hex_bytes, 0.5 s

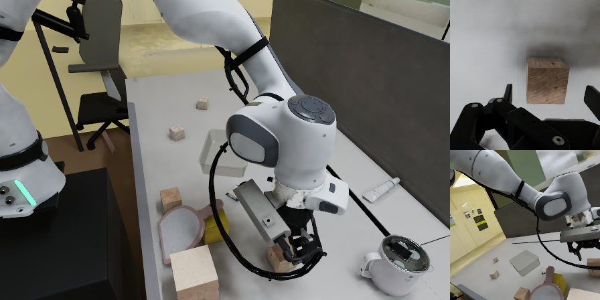R 135 548 385, 0 100 0, -37 0 93, 88. Camera 607, 1 60 80, 100 -1 0

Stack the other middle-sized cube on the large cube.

803806800800800800000
